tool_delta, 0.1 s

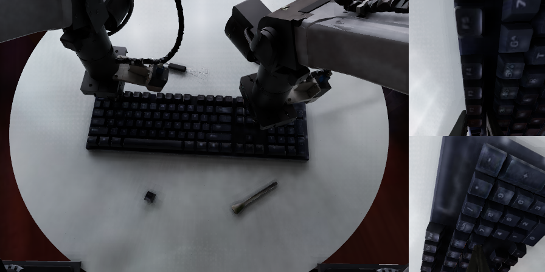R 107 508 241, 0 100 -1, 31 -1 -95, 0. L -180 518 304, -1 100 -2, -7 -2 -100, 23. Camera 549, 0 93 38, 100 0 0

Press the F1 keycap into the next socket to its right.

R500498526499500501500 L501501479501500501499
